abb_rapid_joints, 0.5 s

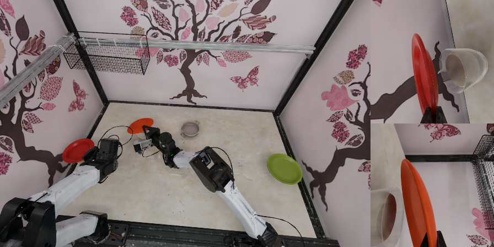R joints 49 150 101 53 -1 -90, 455 220 117, 65 76 6, -4 -4 100, 7. L joints -4 69 30 -14 -57 44, 265 427 132, 40 81 -42, -21 -37 -91, 6. Camera -83 -21 805, 65 4 -76, 7 -100 1
T_ROB_R: MoveAbsJ [49.0,150.2,100.5,53.3,-0.5,-90.3], vmax, fine, tool0;
T_ROB_R: g_MoveTo 6.9;
T_ROB_L: MoveAbsJ [-4.4,68.7,30.4,-13.7,-56.8,44.2], vmax, fine, tool0;
T_ROB_L: g_MoveTo 5.7;

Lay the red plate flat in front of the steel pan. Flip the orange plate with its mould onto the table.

T_ROB_R: MoveAbsJ [49.0,147.3,100.5,54.7,0.0,-90.3], vmax, fine, tool0;
T_ROB_R: g_MoveTo 0.0;
T_ROB_L: MoveAbsJ [-4.5,68.8,30.3,-13.0,-57.5,44.0], vmax, fine, tool0;
T_ROB_L: g_MoveTo 0.0;
